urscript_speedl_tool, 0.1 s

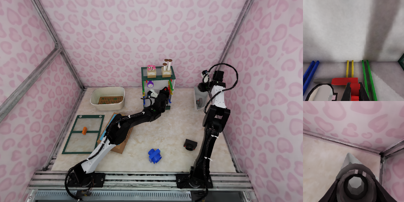R 401 726 764, -10 67 74, 96 -11 24, 51. L 105 681 685, 24 1 97, 1 -100 0, 13. Camera 880, 0 77 64, 100 0 0

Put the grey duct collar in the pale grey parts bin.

speedl(in_tool([-0.003, 0.004, -0.004, -0.02, -0.01, 0.03]), a=5) # right
rq_move(227) # right
speedl(in_tool([0.000, 0.000, 0.000, 0.00, 0.00, 0.00]), a=5) # left
rq_move(255) # left
